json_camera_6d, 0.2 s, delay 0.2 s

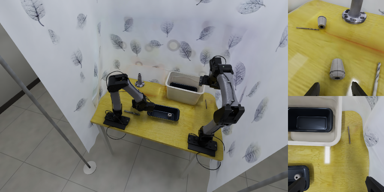R 442 -69 1008, 13 29 95, 96 21 -20, 92. L -59 40 1254, -19 -25 95, 98 -14 15, 50. Camera 998, 0 -68 -73
{"right": {"position": [0.442, -0.069, 1.008], "rotation": [0.255, -0.933, 0.253, 0.958, 0.208, -0.198], "gripper": 0.092}, "left": {"position": [-0.059, 0.040, 1.254], "rotation": [-0.094, -0.959, -0.267, 0.978, -0.139, 0.155], "gripper": 0.050}}

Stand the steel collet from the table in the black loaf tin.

{"right": {"position": [0.442, -0.070, 1.008], "rotation": [0.256, -0.933, 0.252, 0.958, 0.209, -0.198], "gripper": 0.092}, "left": {"position": [-0.055, 0.044, 1.282], "rotation": [-0.114, -0.957, -0.266, 0.980, -0.152, 0.126], "gripper": 0.049}}
